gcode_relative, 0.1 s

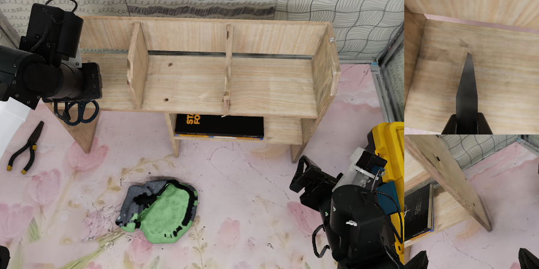R 298 -266 201, 88 -4 -46, -26 -88 -41, 91. L 443 219 290, 54 8 -84, 11 -99 -2, 18. Camera 57 -38 819, 46 3 -89, 2 -100 -2

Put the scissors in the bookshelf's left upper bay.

T2 G91 G1 X4.0 Y0.0 Z-3.0 A0.0 B0.0 C0.0 S0.0
